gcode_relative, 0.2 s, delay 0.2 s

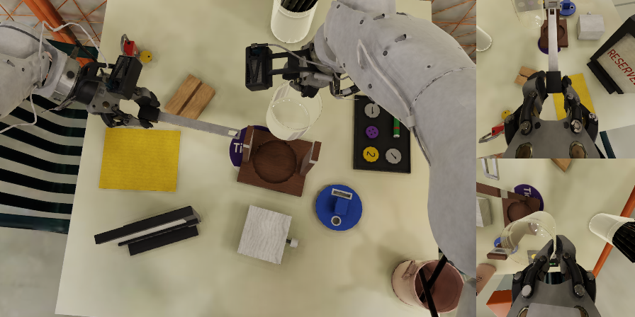R 540 -104 189, 9 27 -96, 99 7 11, 4. L 470 168 147, -14 -81 -57, -98 18 0, 28. Camera 215 -20 915, 23 2 -97, 7 -100 0

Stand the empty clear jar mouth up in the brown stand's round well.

T1 G91 G1 X-13.2 Y3.7 Z-2.7 A-0.1 B1.0 C0.5 S0.0
T2 G91 G1 X0.0 Y0.0 Z0.0 A0.0 B0.0 C0.0 S0.0
